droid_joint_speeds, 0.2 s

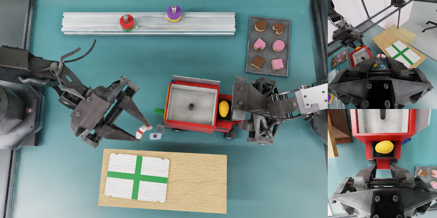R joints 6 -11 57 -11 20 23, -13 -172 49, 5 41 -91, 99 -12 0, 40. L joints 5 -11 46 89 -30 -56, -71 67 176, -44 -75 -50, -78 59 -19, 34. Camera -167 -9 796, 23 4 -97, 1 -100 -4

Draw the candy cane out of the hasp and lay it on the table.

[-0.01, 0.00, 0.00, 0.01, 0.00, -0.02, 0.67, -0.83, -0.45, 0.43, -0.74, 1.28, 0.55, 0.71]
